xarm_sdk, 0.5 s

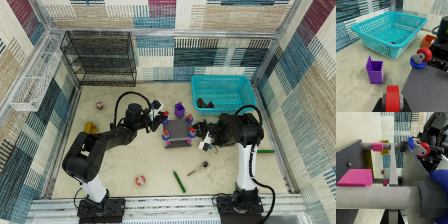R 344 -98 81, -3 100 0, 1 0 100, 5. L 383 28 160, 49 -82 -31, -85 -52 3, 19. Camera -168 33 982, 57 -3 -82, -2 -100 1
right.set_servo_cartesian([344.4, -98.2, 81.4, 90.2, -0.5, -178.4])
right.set_gripper_position(51)
left.set_servo_cartesian([382.6, 27.6, 160.2, 174.7, -71.9, -53.7])
left.set_gripper_position(179)

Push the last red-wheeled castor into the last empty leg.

right.set_servo_cartesian([344.4, -98.2, 81.5, 90.2, -0.6, -178.3])
right.set_gripper_position(0)
left.set_servo_cartesian([380.9, 28.2, 152.5, 173.5, -71.6, -52.7])
left.set_gripper_position(0)
